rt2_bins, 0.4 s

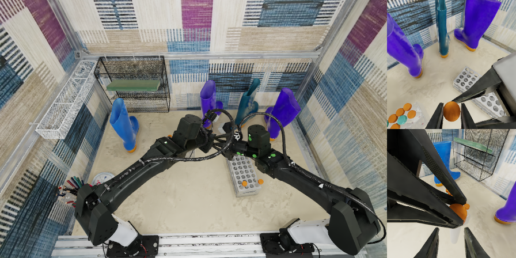R 330 -30 248, 48 82 -30, 86 -50 0, 32. L 339 -14 288, 62 -61 -50, -70 -72 1, 20. Camera -114 60 889, 62 0 -78, -2 -100 -1

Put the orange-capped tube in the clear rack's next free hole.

0 79 89 109 128 128 62 163 150 188 125 128 128 129 218
